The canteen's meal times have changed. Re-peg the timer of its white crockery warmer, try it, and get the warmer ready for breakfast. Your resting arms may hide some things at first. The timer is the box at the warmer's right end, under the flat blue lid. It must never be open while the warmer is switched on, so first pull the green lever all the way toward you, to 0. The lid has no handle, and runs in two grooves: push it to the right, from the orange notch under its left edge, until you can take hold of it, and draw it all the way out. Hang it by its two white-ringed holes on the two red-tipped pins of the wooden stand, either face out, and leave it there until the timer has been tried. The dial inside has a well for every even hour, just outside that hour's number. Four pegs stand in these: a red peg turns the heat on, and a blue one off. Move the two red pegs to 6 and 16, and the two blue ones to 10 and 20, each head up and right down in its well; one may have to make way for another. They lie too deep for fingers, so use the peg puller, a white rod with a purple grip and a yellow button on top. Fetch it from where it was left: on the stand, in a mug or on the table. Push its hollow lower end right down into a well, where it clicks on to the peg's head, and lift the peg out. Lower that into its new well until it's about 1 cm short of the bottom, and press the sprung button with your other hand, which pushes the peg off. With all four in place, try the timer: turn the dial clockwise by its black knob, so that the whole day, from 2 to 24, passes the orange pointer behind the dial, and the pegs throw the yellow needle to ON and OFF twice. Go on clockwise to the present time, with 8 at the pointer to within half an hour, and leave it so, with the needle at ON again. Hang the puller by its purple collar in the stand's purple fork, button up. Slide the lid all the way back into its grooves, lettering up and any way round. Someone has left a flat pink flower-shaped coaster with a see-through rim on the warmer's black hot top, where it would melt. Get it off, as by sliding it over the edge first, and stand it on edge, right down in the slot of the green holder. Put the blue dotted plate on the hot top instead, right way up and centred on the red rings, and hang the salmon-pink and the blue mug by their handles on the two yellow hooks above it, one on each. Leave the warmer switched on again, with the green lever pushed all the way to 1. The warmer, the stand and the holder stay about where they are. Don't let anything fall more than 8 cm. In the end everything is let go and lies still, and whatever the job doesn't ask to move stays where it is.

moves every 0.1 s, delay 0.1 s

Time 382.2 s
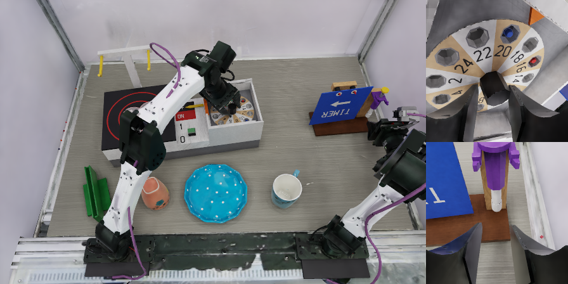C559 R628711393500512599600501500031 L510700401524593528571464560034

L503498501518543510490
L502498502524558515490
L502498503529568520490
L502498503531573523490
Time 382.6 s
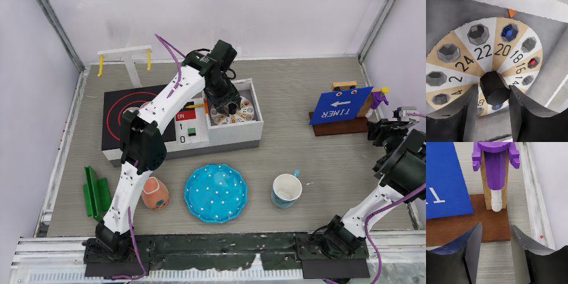C559 R628711393500512599600501500031 L511700401528591531591465522034

L502498503531575526490
L502499503531575528490
L501499503529575530490
L501500502528575531489
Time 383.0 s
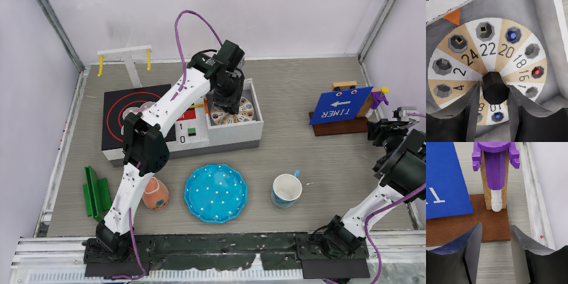C559 R628711393500512599600501500031 L511700401530589535587489452029

L501500502526575532491
L501501502524575533493
L500501501522577534493
L500501501523579536492
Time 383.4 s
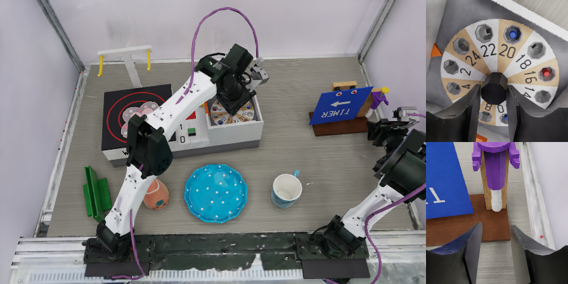C559 R628711393500512599600501500031 L511700401531589533539519410030

L499502501521580537490
L499502501520581537489
L498502501519583536489
L498502501517583535488
